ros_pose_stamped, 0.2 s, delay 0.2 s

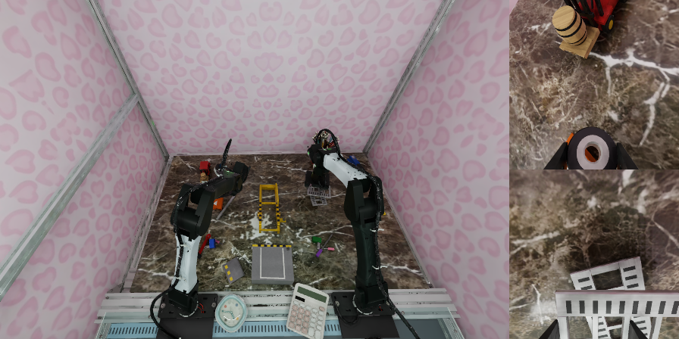R 469 -217 47, 8 -2 -100, -20 -98 0, 57. L 461 240 49, 41 53 -74, 49 -82 -31, 40. Camera -122 59 876, 65 1 -76, -1 -100 -2
right_pose: {position: {x: 0.4688, y: -0.2169, z: 0.0466}, orientation: {x: 0.994, y: -0.101, z: 0.043, w: 0.004}}
right_gripper: {position: 0.0570}
left_pose: {position: {x: 0.4614, y: 0.2401, z: 0.0490}, orientation: {x: -0.912, y: -0.198, z: -0.276, w: 0.229}}
left_gripper: {position: 0.0395}

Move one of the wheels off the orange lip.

right_pose: {position: {x: 0.4378, y: -0.2135, z: 0.0614}, orientation: {x: 0.998, y: -0.045, z: 0.035, w: -0.002}}
right_gripper: {position: 0.0444}
left_pose: {position: {x: 0.4381, y: 0.2570, z: 0.0601}, orientation: {x: -0.905, y: -0.192, z: -0.319, w: 0.204}}
left_gripper: {position: 0.0268}
